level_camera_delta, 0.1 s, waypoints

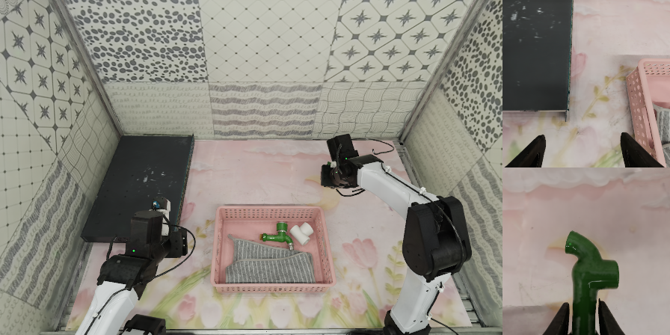R 272 774 579, 6 86 51, 100 -1 -9, 27. L -214 739 364, 6 73 68, 100 -8 0, 70. Camera 886, 0 78 63, 100 -1 0

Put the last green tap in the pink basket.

R447496468495475497473 L499500500500500500499
